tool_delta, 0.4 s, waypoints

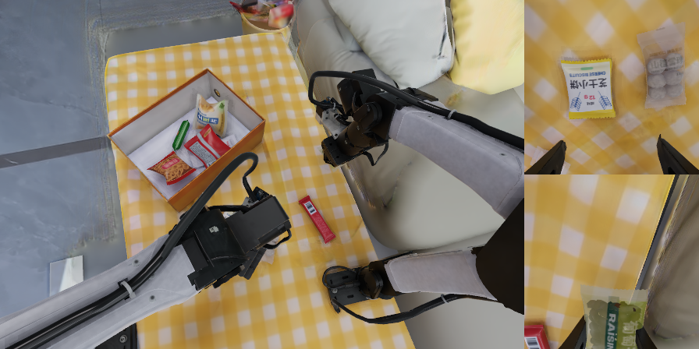R 233 552 262, 1 99 14, 88 -7 47, 38. L -12 537 46, 7 99 12, 86 1 -52, 81. Camera 612, 9 93 35, 100 -9 0

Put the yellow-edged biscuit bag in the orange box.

R500499500500500500496 L513473510500514507501
